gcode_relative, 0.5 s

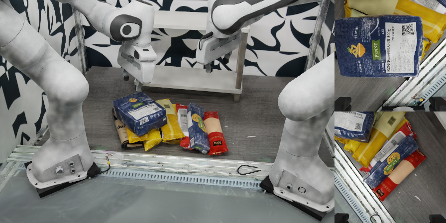R 204 -109 325, 1 -1 -100, 80 -60 1, 78. L 211 191 237, -13 16 -98, -78 -63 -1, 78. Camera -879 -59 826, 84 9 -54, 11 -99 0

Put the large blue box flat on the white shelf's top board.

T2 G91 G1 X0.7 Y56.9 Z-66.5 A6.7 B5.4 C-0.2 S78.0
